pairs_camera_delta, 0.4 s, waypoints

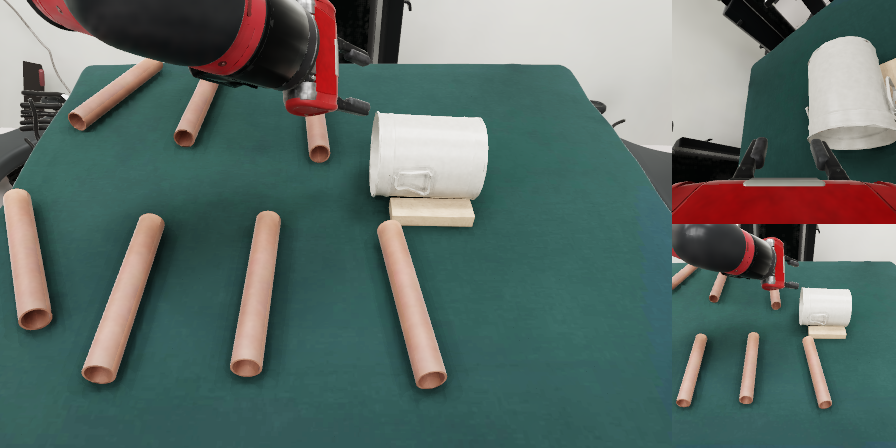R 26 -155 574, 66 3 75, 2 100 -6, 41. Camera 404, 3 -73 -68

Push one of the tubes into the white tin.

position x=+1 y=-9 z=-7 rotation rx=-0.7 ry=-1.1 rz=-0.2 grip=+1
